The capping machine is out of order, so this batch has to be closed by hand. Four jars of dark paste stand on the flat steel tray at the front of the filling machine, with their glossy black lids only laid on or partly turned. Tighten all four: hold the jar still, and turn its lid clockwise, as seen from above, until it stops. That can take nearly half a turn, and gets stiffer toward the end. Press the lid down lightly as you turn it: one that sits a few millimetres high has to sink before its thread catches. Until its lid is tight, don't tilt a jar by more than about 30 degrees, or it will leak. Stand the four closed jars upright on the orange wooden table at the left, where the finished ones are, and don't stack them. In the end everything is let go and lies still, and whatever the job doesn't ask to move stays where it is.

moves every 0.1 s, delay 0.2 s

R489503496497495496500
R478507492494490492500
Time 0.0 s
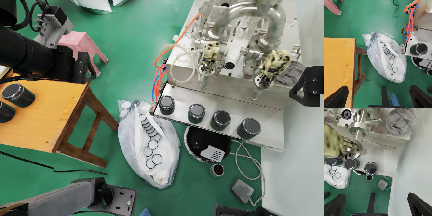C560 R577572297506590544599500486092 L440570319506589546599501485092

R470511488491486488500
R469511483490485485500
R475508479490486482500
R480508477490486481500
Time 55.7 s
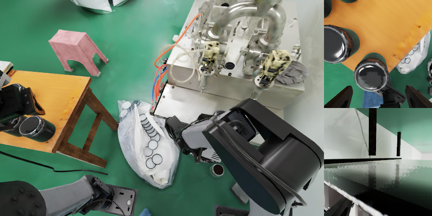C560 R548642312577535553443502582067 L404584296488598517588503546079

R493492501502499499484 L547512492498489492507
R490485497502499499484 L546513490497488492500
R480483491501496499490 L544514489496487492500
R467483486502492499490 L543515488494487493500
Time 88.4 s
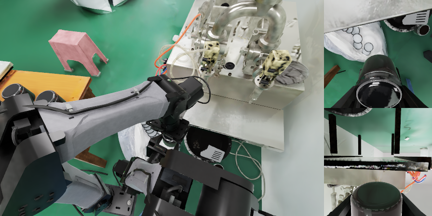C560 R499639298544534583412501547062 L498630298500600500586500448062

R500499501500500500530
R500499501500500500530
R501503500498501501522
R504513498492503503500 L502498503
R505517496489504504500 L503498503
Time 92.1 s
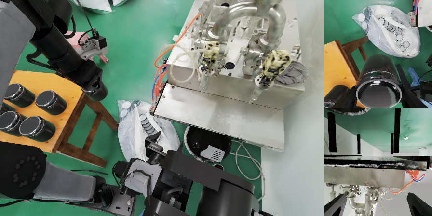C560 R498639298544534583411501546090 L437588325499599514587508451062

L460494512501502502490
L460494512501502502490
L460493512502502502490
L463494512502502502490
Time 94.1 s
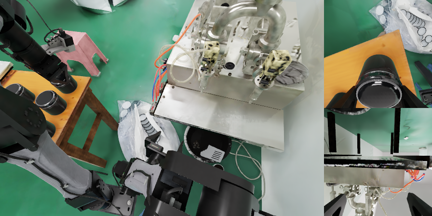C560 R498639298544533583411501546091 L406593337495599511585510448062

L499502497
L500502498
L501502498
L502502499
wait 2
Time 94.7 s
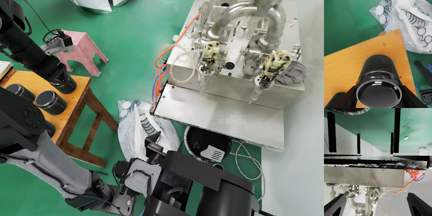C560 R498639298544533583411501546091 L406593337496599511585509448062

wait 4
L501501499499500499519
L501501499499500499519
L501501500499500499515
hold
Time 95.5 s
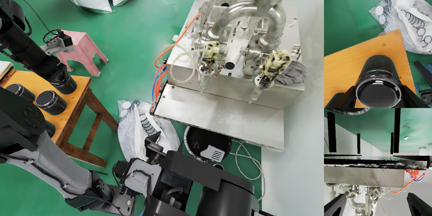C560 R498639298544533583411501546091 L406594337497599511585508448072

hold
hold
hold
hold
L499490499502500502500
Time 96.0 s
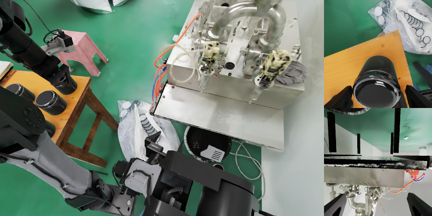C560 R498639298544533583411501546091 L406594337498599511585508448080

L499480499506500503500
L499467500510500505500
L499456499514500506500
L499445498518499508500
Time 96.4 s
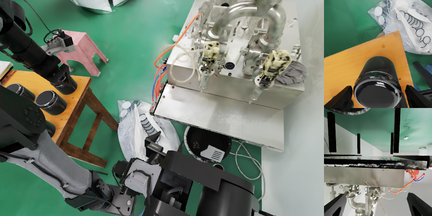C560 R498639298544533583411501546091 L406594338498599511585508448080

L500439496520499508500
L500450495516499507500
L500465496511500505500
L500480496506500503500
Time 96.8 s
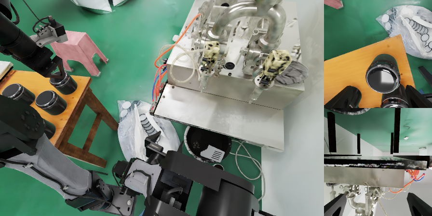C560 R498639298544533583411501546091 L406583339493597523585518450080

L500486496504500502500
L499486497504499502500
L499486497505499503500
L499487498505500503500
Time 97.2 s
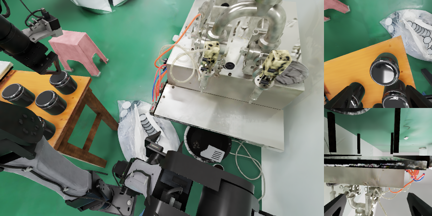C560 R498639298544533583411501546091 L406579338491596527584521451080

L500489498504500502500
L500493498
L499498499
hold
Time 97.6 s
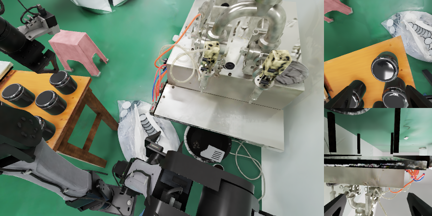C560 R498639298544533583411501546091 L406576337490595530584524452080

hold
hold
hold
hold
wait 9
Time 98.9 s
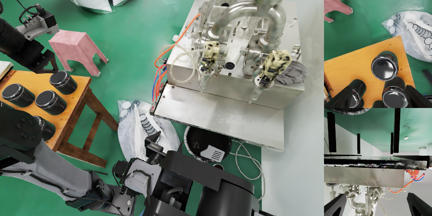C560 R498639298544533583411501546091 L406576337490595530584524452080

hold
hold
hold
hold
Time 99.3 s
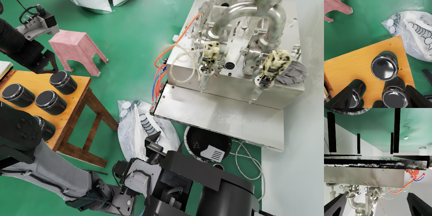C560 R498639298544533583411501546091 L406576337490595530584524452080

hold
hold
hold
hold
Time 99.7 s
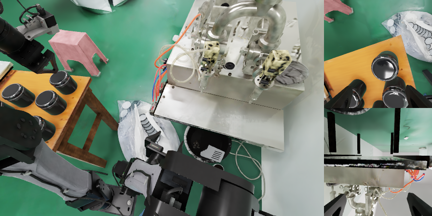C560 R498639298544533583411501546091 L406576337490595530584524452080

hold
hold
hold
hold
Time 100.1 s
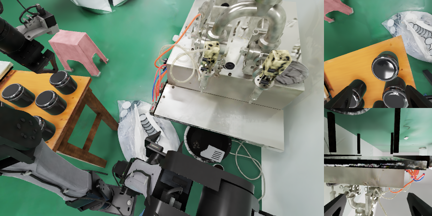C560 R498639298544533583411501546091 L406576337490595530584524452080

done
